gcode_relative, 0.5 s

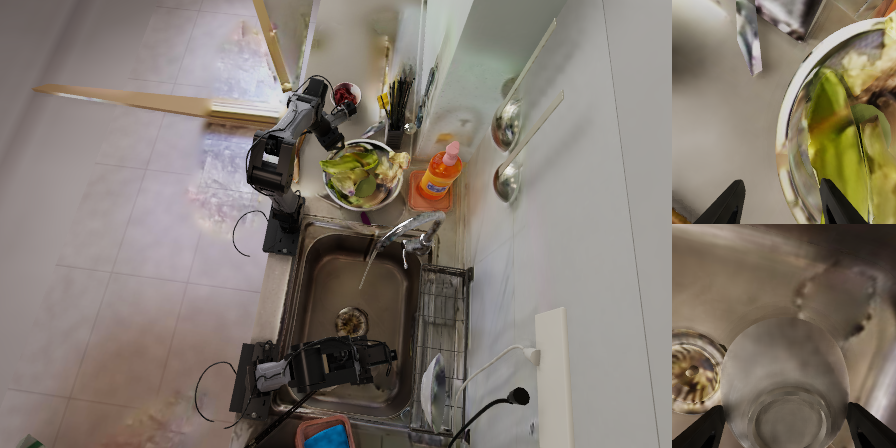R 280 -136 90, 21 4 -98, 25 -97 1, 90. L 113 501 318, 45 16 -88, 57 -81 15, 56. Camera 203 -189 1428, -5 35 -94, 99 14 0

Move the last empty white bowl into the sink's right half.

T1 G91 G1 X0.9 Y-19.0 Z-32.7 A0.4 B0.2 C-0.9 S48.3
T2 G91 G1 X0.0 Y0.0 Z0.0 A0.0 B0.0 C0.0 S56.9
